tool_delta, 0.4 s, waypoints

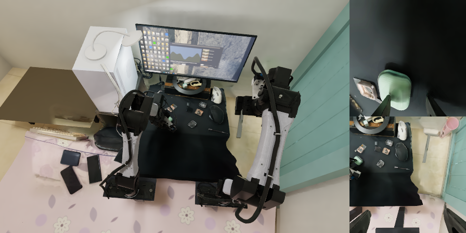R 286 637 385, 4 89 45, 100 0 -8, 92. L -50 1035 544, 25 93 26, -64 36 -68, 42. Camera 1062, 1 88 48, 100 -1 0

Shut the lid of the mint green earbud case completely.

R500500500500500500500 L494475466507496500504
